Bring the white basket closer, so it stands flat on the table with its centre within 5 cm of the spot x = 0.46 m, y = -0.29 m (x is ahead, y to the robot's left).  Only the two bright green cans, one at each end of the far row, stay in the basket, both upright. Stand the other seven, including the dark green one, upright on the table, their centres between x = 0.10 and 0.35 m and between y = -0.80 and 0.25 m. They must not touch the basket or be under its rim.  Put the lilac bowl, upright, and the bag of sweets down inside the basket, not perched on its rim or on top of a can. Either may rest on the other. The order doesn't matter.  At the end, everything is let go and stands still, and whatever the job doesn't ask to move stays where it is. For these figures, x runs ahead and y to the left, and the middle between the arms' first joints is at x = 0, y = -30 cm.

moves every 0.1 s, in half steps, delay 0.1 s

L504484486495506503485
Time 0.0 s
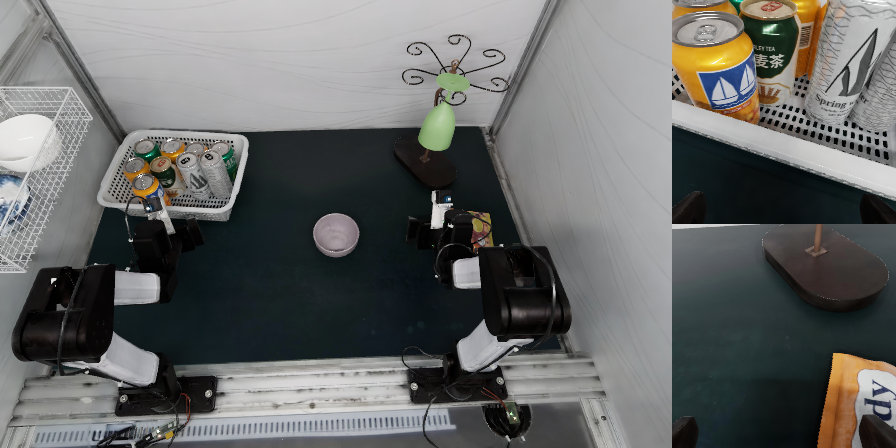C557 R561709393491551586600507506089 L400705388482539590598498520089

L508470473491512505485
L511450481484522512492
L511444496477532517500
L512450516469538519500
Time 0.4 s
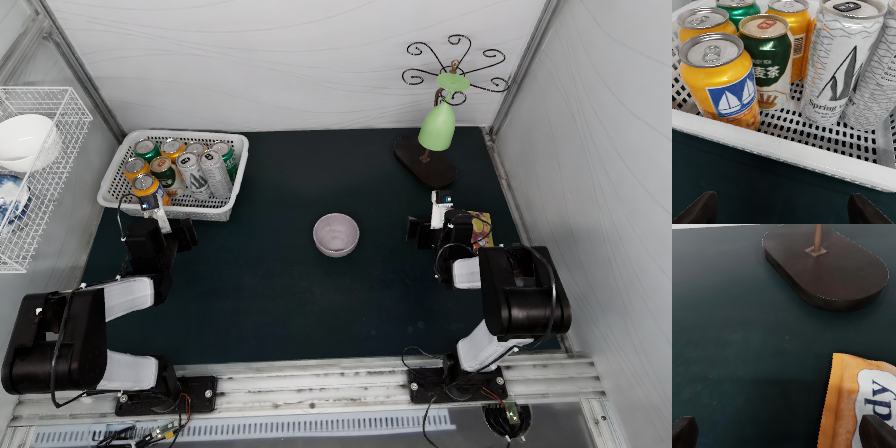C557 R561709393491551586600507506089 L400699386485540590599502516074

L514450526462542520500
L518452527460546520500
L520452525460546520500
L518464525458546520500
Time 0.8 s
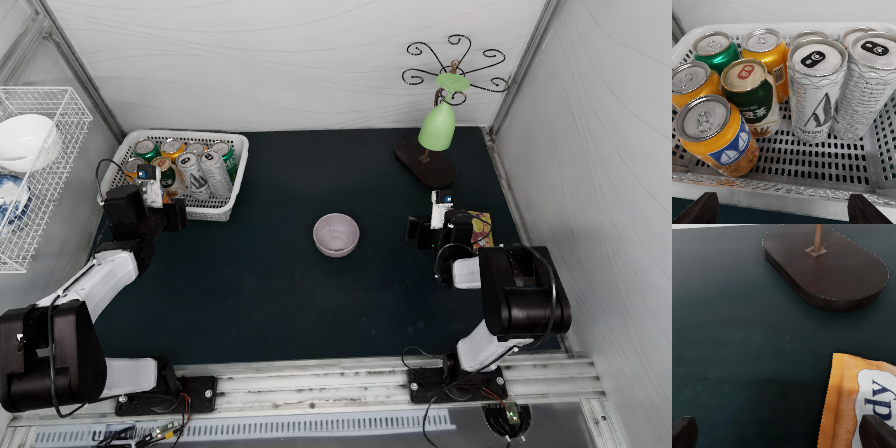C557 R561709393491551586600507506089 L400683394497550587599514496074

L519478523455546519500
L517488521455546519500
L518492517457546518500
L516500513459546518500
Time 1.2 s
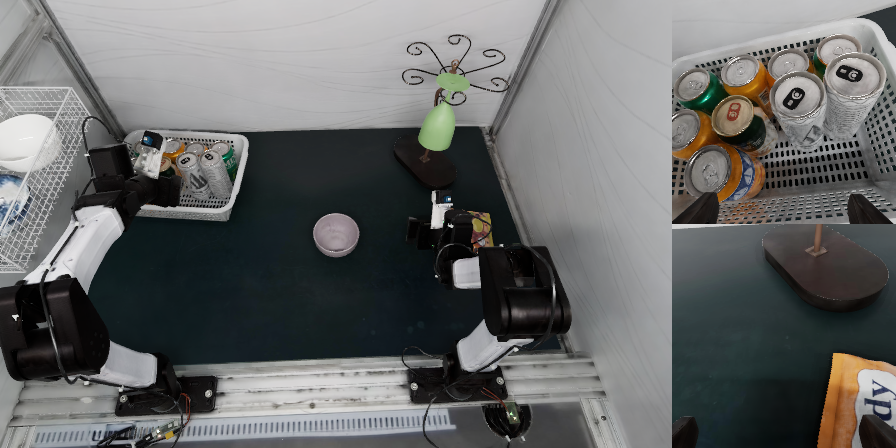C557 R561709393491551586600507506089 L401677401506563578595521476074

L516508513459546518500
L515514519461546518500
L514518526461546516500
L516518527463542515500
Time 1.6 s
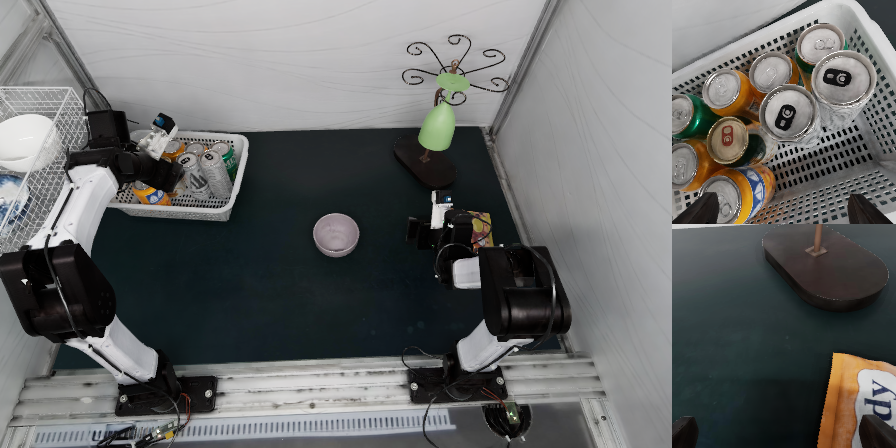C557 R561709393491551586600507506089 L402675408513575565585525454074

L517518521468538511500
L517516509472532510500
L518514499477526507500
L518512499479522505500
